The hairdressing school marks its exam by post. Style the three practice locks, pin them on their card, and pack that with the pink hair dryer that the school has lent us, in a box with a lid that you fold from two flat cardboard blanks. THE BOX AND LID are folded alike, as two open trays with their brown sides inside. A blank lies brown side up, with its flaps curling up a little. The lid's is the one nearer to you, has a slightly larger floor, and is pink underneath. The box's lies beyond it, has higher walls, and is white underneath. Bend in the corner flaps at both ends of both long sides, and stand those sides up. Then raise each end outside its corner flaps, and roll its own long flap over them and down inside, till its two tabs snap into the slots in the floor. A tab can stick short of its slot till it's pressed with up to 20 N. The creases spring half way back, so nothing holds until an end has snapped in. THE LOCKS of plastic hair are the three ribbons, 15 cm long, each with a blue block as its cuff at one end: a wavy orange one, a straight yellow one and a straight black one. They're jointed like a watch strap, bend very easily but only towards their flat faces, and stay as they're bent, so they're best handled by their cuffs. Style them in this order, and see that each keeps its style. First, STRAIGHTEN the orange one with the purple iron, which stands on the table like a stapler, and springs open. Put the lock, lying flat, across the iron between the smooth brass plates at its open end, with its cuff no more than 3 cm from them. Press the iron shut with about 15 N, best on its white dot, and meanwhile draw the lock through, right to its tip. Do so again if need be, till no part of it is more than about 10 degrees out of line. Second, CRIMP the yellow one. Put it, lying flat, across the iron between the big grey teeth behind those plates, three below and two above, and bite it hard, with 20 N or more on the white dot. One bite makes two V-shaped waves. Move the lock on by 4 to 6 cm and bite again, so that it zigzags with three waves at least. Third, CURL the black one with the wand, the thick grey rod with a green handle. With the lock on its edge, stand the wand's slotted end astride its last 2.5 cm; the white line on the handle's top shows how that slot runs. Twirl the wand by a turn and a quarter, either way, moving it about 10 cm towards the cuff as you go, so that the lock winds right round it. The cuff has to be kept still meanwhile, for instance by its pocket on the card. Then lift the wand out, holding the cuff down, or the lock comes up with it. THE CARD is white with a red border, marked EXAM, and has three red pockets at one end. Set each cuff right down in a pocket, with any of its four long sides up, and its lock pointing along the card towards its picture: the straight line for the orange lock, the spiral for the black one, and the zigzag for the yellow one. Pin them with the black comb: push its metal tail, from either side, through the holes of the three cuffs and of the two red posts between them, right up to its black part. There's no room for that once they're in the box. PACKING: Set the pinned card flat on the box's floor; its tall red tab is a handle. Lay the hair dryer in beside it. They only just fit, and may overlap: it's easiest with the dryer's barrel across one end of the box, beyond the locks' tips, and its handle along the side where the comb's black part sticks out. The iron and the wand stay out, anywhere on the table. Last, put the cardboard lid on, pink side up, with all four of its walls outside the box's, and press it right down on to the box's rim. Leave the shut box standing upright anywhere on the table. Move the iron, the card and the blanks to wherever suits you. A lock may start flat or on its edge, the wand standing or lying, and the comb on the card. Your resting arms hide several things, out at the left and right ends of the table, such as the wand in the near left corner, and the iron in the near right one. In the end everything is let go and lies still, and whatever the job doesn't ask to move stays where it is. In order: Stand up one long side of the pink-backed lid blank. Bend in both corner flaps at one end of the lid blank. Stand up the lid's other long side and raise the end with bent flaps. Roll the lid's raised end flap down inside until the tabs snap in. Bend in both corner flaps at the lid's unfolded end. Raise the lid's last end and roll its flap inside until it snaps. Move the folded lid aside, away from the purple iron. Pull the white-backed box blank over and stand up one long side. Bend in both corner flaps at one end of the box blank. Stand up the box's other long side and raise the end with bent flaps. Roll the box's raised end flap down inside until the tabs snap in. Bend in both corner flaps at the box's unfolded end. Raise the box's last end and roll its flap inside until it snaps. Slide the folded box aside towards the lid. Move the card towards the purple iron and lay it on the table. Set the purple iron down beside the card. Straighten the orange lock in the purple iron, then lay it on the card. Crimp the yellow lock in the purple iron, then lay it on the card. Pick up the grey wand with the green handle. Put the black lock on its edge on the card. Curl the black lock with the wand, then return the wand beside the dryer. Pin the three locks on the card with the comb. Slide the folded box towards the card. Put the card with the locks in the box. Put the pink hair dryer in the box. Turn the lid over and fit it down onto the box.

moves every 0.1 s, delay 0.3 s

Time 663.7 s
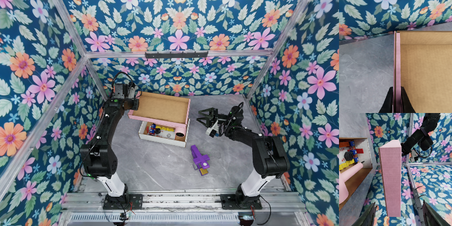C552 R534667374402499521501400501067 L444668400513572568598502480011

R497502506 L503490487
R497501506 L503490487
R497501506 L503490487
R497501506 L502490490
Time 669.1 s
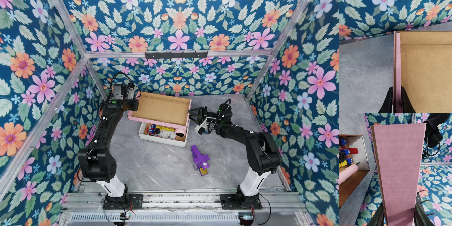C552 R522667379403499522501400501040 L445665397515571569598500479011

L500501501499500500514
L500500500499500500507
L500500500500500500506
hold
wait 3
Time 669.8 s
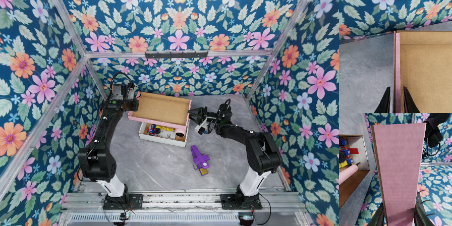C552 R522667379403500522501400501040 L445665397515571569598500479018

L500499501500500500517
L500499501500500500517
L500499501500500500510
hold
hold
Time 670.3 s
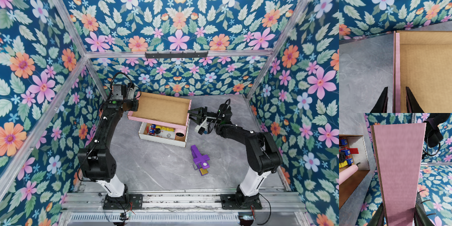C552 R522667379403500522501400501040 L445665397515571569598500479034

hold
L498491493
L496484485
L495476479
L494466474
L481463479504500501500
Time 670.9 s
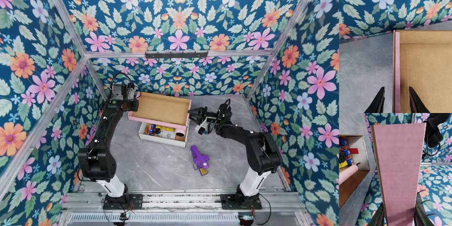C552 R522667379403500522501400501040 L444666396515573567598499479034

L468466486505500501500
L470477492503501501500
L470494496500502500496
R505500502 L463502501500502500500
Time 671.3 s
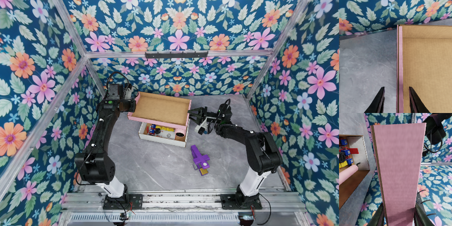C552 R521667378402499522501400501040 L439660391517572567598497479034

R506501503 L463504504
R506501503486501503500 L461518504498499501488
R507500504474501506500 L459529503495498501488
R508499504468501508500 L457536503494496501493
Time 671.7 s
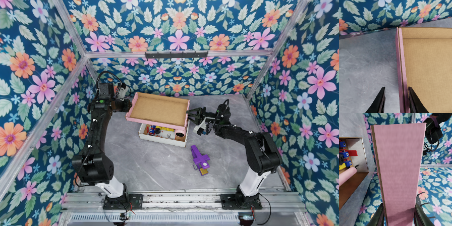C552 R519667377402500521501400501040 L438660390529572563595487471032

R509498505463502509500 L454548502491495501488
R510497506461502509500 L455554500489495501488
R505498503462501509500 L479550497489502497494
R499499500470499507500 L498532497494506497500
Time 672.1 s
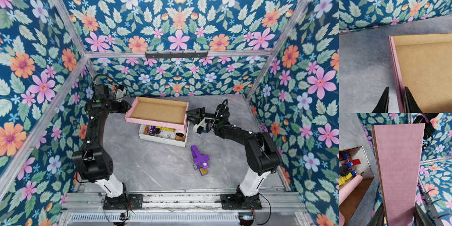C552 R521668378402500522507405531040 L428669390533574559594479473013

R498499499474499506500 L505523495496507495489
R497499499477499506500 L505519494497507494489
R497499499478499505500 L503520495496506494500
R498499499481499505500 L502522495495505494500
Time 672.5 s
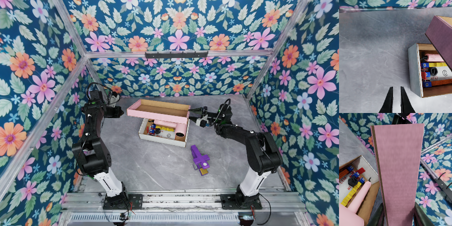C552 R522667379403500523513419557040 L424680390536577552593475474001

R498500499484499504500 L503520494495505494500
R498500499486499504500 L504516493496504495500
R497500499488499503500 L504514492496504495500
R497500499489499503500 L504514492496504495500
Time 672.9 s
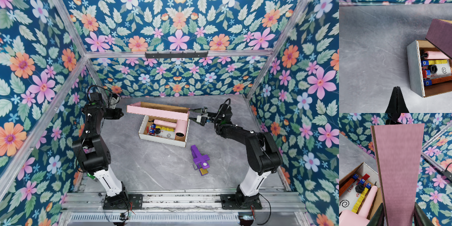C552 R522667379403500523517430570040 L423685390541577549591470472000

R497501499489499503500 L503515493496504495500
R498501499491499502500 L503514493496503496500
R498501499476499505500 L504511493496503496500
R498501499461499509500 L505507493497502497500
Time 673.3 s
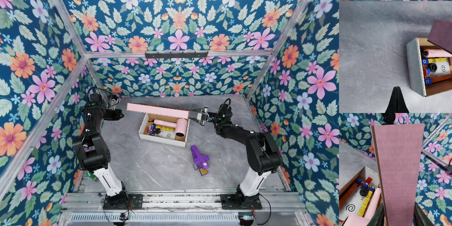C552 R522667379403500523518438576040 L423688390544577547590467471000

R498501499447499512500 L505506493497502497500
R498501499440498513500 L504505494498502498500
R498501499438498514500 L504505494498502498500
R497502499436498514500 L504505493498502498500
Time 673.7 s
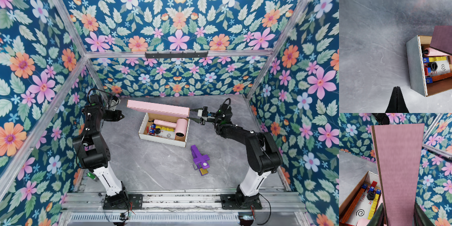C552 R522667378403500523522468592040 L423689390545577546589466471000

R498502500435499514500 L504505493498502498500
R498502500435499514500 L504505494498502498500
R497502499435499514500 L504505494498502498500
R497503499434498515500 L504505494498502498500
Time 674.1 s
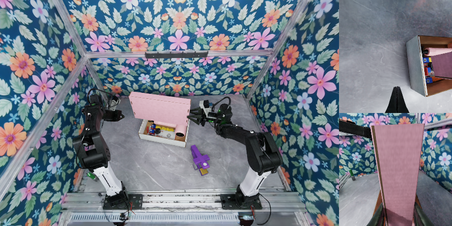C552 R522667378403501523523521595040 L423689390545577546589466471000

R498503499434498515500 L504505494498502498500
R498503499435499515500 L504505494498502498500
R498503499435499514500 L504505494498501498500
R498503499436498514500 L503503495
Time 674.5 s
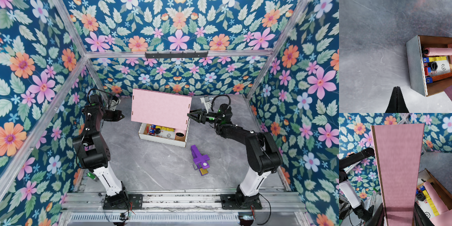C552 R522666378403501523516575564040 L423689390545577546589466470000

R498502499454499510500 L502501497
R498502499471499507500
R497502498486499504500
R498502499493499502500
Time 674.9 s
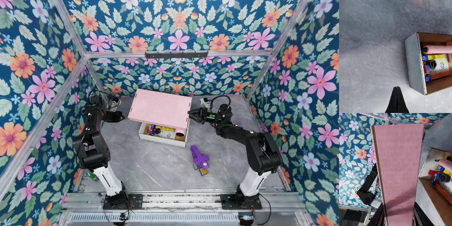C552 R522667378402501522504599511040 L424690389546577544588464470000

R498501499497499501500
R498501499
R497501499
R497501498
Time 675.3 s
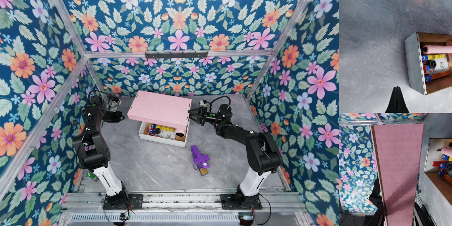C552 R522667378402501522501600498040 L424690389546577544588464470000

R498501499
R498501499
R498501499
R497501498
R497501499
R498501499
hold
R498512497503499497500
R497524495505499493500
R496532494507498491500
R496534493507498490500
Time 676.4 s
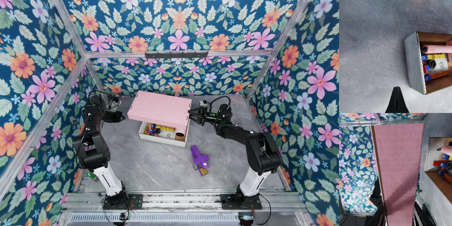C552 R522668378402502522502600498040 L424690388547577544588464470000

R495530494507498491500
R495524495505499493500
R496521496505499494500
R496520497504499494500
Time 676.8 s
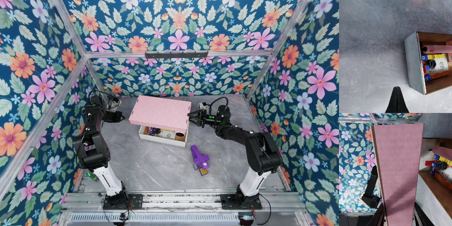C552 R522674377403508521509600503040 L424690388547577544588464470000

R497519497504499495500
R496519497504499495500
R496519497503498495500
R496518497503498495500
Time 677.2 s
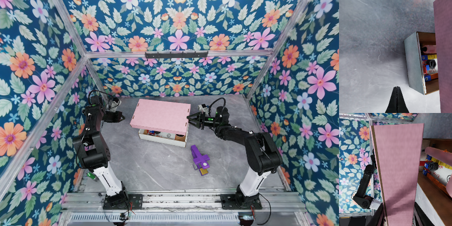C552 R522678376403512522514599506040 L424690388547577544588464470000

R496518497503498496500
R496516497502499497500
R496514498501499498500
R496512498
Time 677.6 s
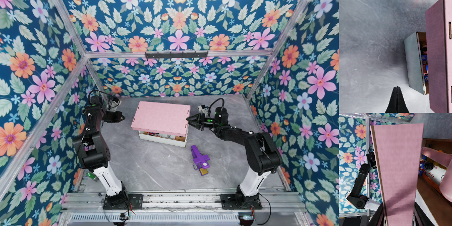C552 R522681376404515522517598508040 L424690388547577544588464470000

R496510499
R496510499
R496510498
R496510498
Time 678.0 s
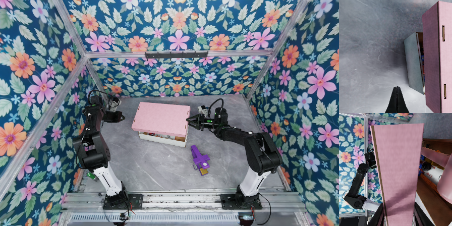C552 R522682376404515522518598509040 L424690388547577544588464470000

R496510498
R496510498
R496510498
R497510499
R499508500
R500504500
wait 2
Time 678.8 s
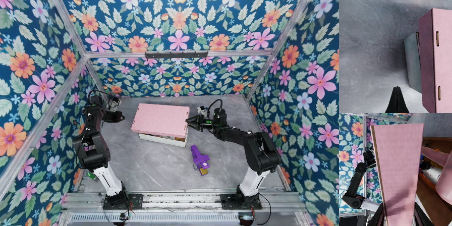C552 R521684375404516521519598509040 L424690388547577544588464470000

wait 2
R502504501501498500500
R505507502501496500500
R505511501500496500500
R503511500500496501500
R502508501501497501500
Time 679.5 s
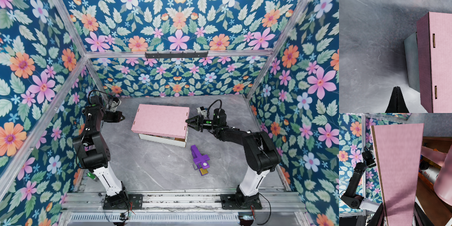C552 R521686375404517521519598509040 L424690388547577544588464470000

R502508500502497501500
R502508500502497501500
R502509499502498502500
R503506499502499502500
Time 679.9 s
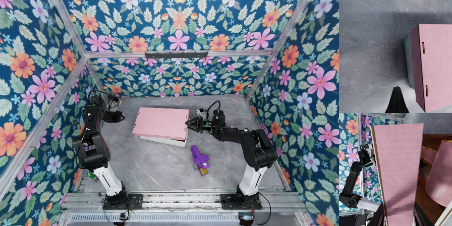C552 R521691375403518519520598508040 L424690388547577544588464470000

R504502499501501502500
R504497500501502502500
R504494501501504502500
R504494502501505501500
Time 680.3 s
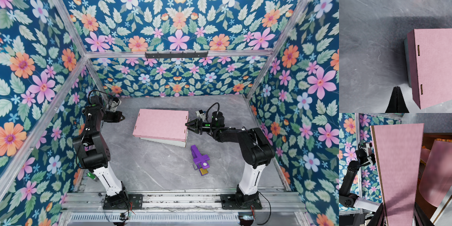C552 R521694375403518518520598509040 L424690388547577544588464470000

R504493503501506501500
R504490504501506501500
R504489504500506501500
R506489504500505501500
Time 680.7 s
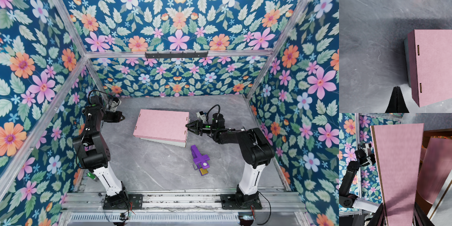C552 R522696374404517521520598509040 L424690388547577544588464470000

R509489503500505501500
R511489502500504501500
R512489501500503501500
R513489502500503501500
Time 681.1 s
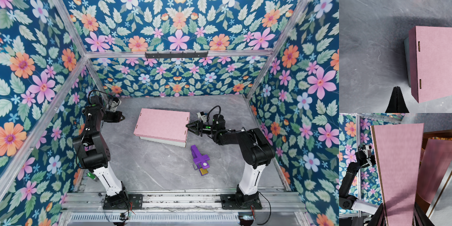C552 R522696374404517523520598509040 L424690388547577544588464470000

R513487502
R511488503499502502500
R509489504498502502500
R507491504496503503500
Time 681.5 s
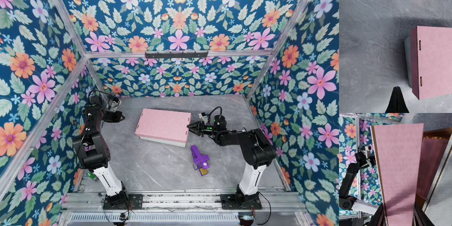C552 R524697373405518524520598507040 L424690388547577544588464470000

R506493505494503503500
R507495505493503503500
R507497505493503503500
R507499505492503503500
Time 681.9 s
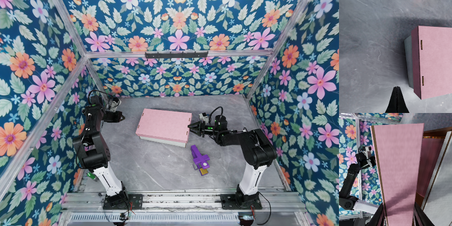C552 R525696373405517524519598505040 L424690388547577544588464470000

R507502506492503503500
R507504506491503503500
R507506506491503503500
R506507505492502502500
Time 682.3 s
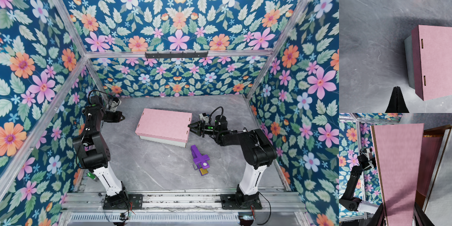C552 R525696374404516524517599499040 L424690388547577544588464470000

R506507504494501502500
R506507504496501502500
R506507503497500503500
R506506503498499503500
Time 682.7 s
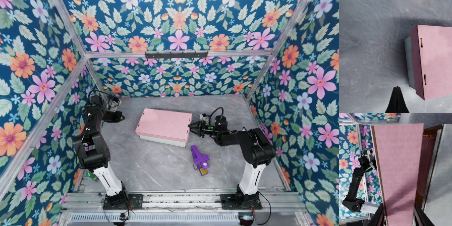C552 R525697374404516524515599496040 L424690388547577544588464470000

R506505502499499503500
R505504501499499503500
R504504501499498503500
R504502501499499503500
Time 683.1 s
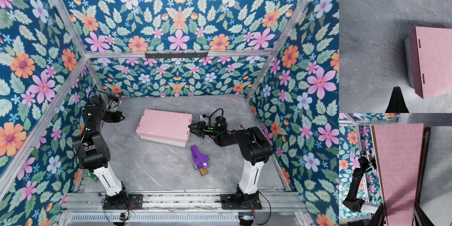C552 R526700375404514523513599496040 L424690388547577544588464470000

R504500500
R503497500
R503497500
R503497500
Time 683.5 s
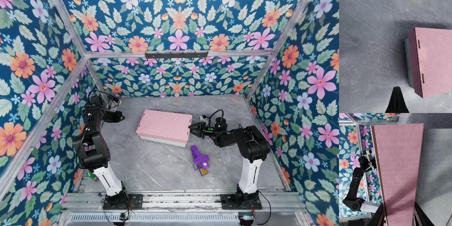C552 R526702375404513523512599496040 L424690388547577544588464470000

R503498500
R503498500
R503499500
R503499500
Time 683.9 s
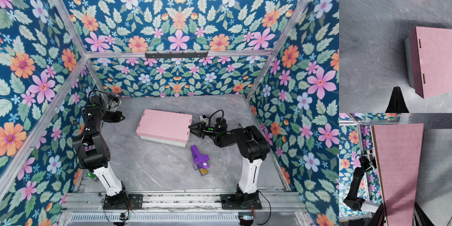C552 R526701375403512523512599496040 L424690388547577544588464470000

R503499500
R503499500
R503499500
R503499500
R502499500
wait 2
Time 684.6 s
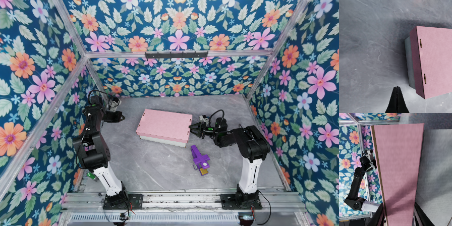C552 R526701375403512523511599495040 L424690388547577544588464470000

hold
R501499500500499500490
R501498500
R500498500500499500514
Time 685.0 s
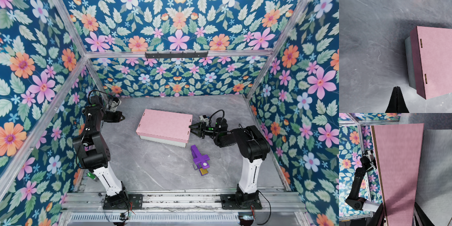C552 R527701375403512523511599495040 L424690388547577544588464470000

R499497500500500500508
R503497500500501499505
R506497500500503499500
R509496499500504499500
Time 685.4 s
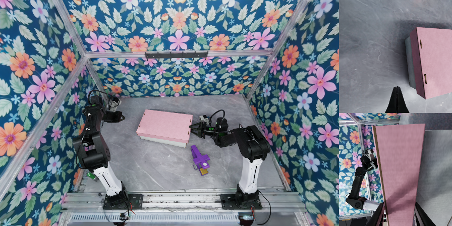C552 R527701374403511522510599495049 L424690388547577544588464470000

R510495497500504499500
R510491498501505500500
R510488499503505500500
R508488499503505500500 L515502499
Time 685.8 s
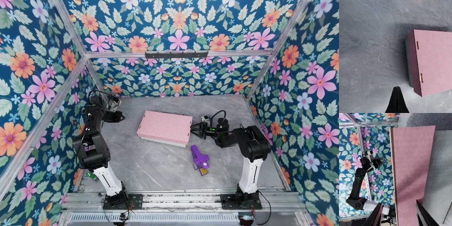C552 R530702374404512524511599492048 L424690388547577544588464470000

R507488500503504500500 L529503498
R506488500503504500500 L541503498
R504488501503504500500 L532499503
R507484498502505499500 L528498506503499502500
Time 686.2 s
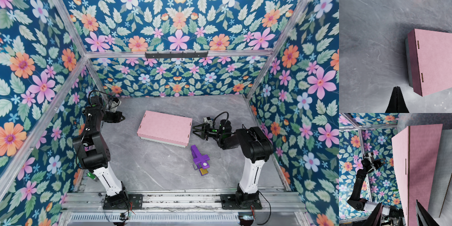C552 R533702373404512526510599492048 L427691387547577543588462471000

R510479495502507499500 L528500507503497502500
R513475494502509499500 L534503505502497503500
R510481497501508499500 L528501505502498503500
R510483496499508499500 L528499507503497503500
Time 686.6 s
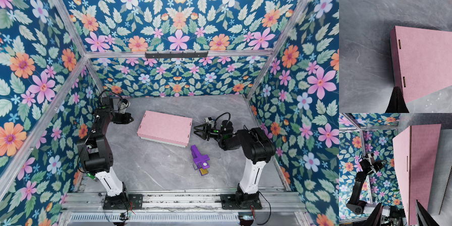C552 R535698371405511529510599494048 L441692385550577541587460469000

R511484494498509499500 L527499507504496503500
R514480491497510499500 L534502505503496503500
R511482495499509499500 L527500506503497502500
R511483495498509500500 L527499508504496502500
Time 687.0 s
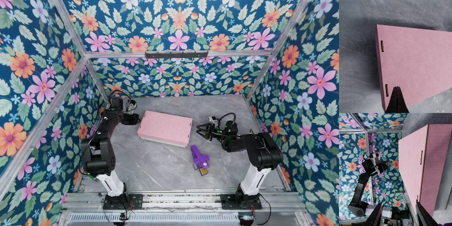C552 R538694369406511534510599494048 L451693385550577541587460469000

R512486494497510500500 L528499508504496502500
R514485492496510499500 L532500507504496503500
R511484495498509499500 L528498507504497502500
R507491498498507499500 L523498508504496502500
